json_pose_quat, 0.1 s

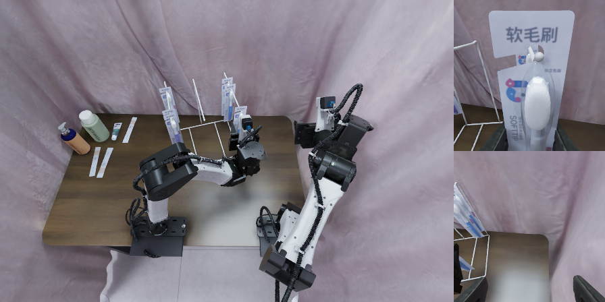R 244 -267 336, 90 9 -43, 10 -99 0, 79. L 319 -57 225, 98 20 -1, 20 -98 -5, 41. Camera -183 -11 907, 50 -1 -87, 0 -100 1
{"right": {"position": [0.244, -0.267, 0.336], "rotation": [0.028, -0.844, -0.042, -0.534], "gripper": 0.079}, "left": {"position": [0.319, -0.057, 0.225], "rotation": [0.090, -0.708, -0.053, -0.698], "gripper": 0.041}}

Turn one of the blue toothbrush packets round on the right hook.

{"right": {"position": [0.244, -0.266, 0.337], "rotation": [0.028, -0.844, -0.043, -0.534], "gripper": 0.080}, "left": {"position": [0.319, -0.059, 0.223], "rotation": [0.089, -0.709, -0.052, -0.698], "gripper": 0.037}}
